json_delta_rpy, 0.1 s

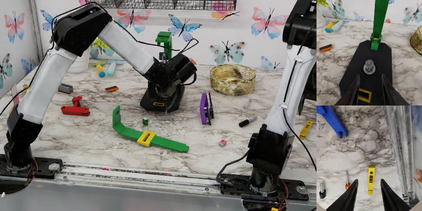R 326 -473 44, 0 2 -100, -41 -91 -2, 49. L 395 -14 58, 85 16 -50, 19 -98 0, 43. Camera -722 -154 617, 87 12 -48, 14 -99 0

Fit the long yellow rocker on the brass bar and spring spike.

{"right": {"position": {"x": 0.6, "y": 0.0, "z": 0.0}, "grip": 0.51}, "left": {"grip": 0.47}}
